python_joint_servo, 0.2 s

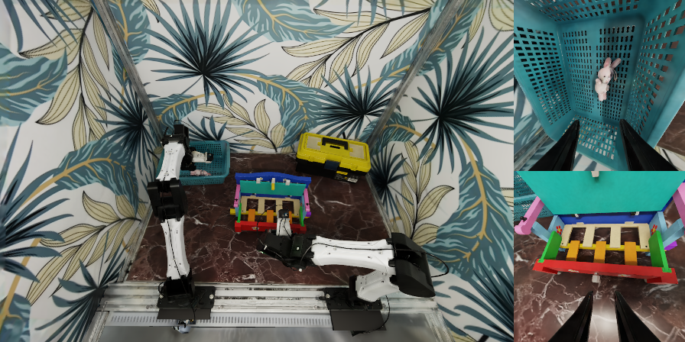R joints 73 87 56 -37 41 64, 201 -29 131, 70 8 -71, 4 -100 -8, 32. L joints 7 137 135 -67 2 92, 544 370 130, 35 2 -93, -93 -8 -35, 56. Camera -114 68 893, 63 -1 -78, 0 -100 2
right.servo_j([1.266, 1.515, 0.975, -0.643, 0.716, 1.111])
right.gripper.move(0.032)
left.servo_j([0.130, 2.384, 2.350, -1.162, 0.038, 1.609])
left.gripper.move(0.056)

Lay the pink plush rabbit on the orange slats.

right.servo_j([1.222, 1.292, 0.863, -0.606, 0.645, 0.859])
